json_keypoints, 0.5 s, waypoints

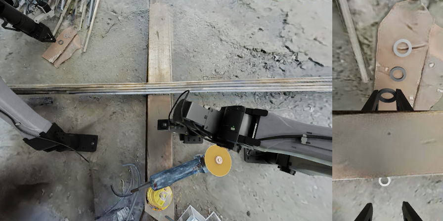R 83 -41 71, -3 38 -92, 100 4 -1, 40. L 461 574 29, 18 1 -98, -39 -92 -8, 24. Camera 61 0 564, 17 3 -99, 6 -100 -3
{"right": {"points": [85.7, -86.6, 182.0, 52.5, -42.0, 71.5, 112.6, -39.8, 70.7]}, "left": {"points": [439.0, 573.6, 146.6, 452.0, 554.2, 26.8, 469.1, 594.6, 30.2]}}

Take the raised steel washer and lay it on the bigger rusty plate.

{"right": {"points": [85.5, -87.5, 180.6, 52.5, -43.5, 69.8, 112.8, -41.3, 69.1]}, "left": {"points": [426.5, 575.5, 126.0, 429.3, 552.5, 6.8, 443.8, 586.3, 6.3]}}
